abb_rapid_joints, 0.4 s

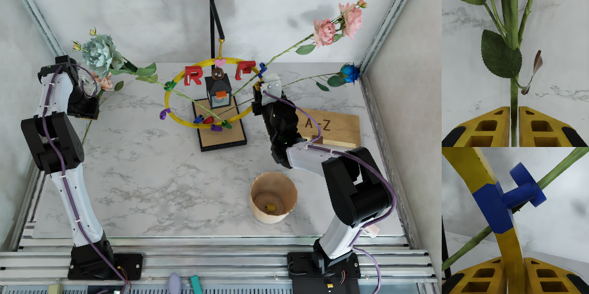R joints 25 99 49 49 12 -7, 477 -141 225, 98 19 -2, 19 -97 13, 10. L joints 16 135 121 -69 3 20, 476 421 58, 13 -2 -99, -11 -99 1, 5. Camera -158 -9 950, 50 -1 -87, -1 -100 1
T_ROB_R: MoveAbsJ [24.7,98.6,49.4,48.5,12.2,-7.2], vmax, fine, tool0;
T_ROB_R: g_MoveTo 10.5;
T_ROB_L: MoveAbsJ [15.7,135.2,121.1,-68.6,2.8,20.4], vmax, fine, tool0;
T_ROB_L: g_MoveTo 4.7;

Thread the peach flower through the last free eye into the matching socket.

T_ROB_R: g_MoveTo 0.0;
T_ROB_L: MoveAbsJ [15.9,134.1,120.7,-68.3,3.4,20.5], vmax, fine, tool0;
T_ROB_L: g_MoveTo 0.0;
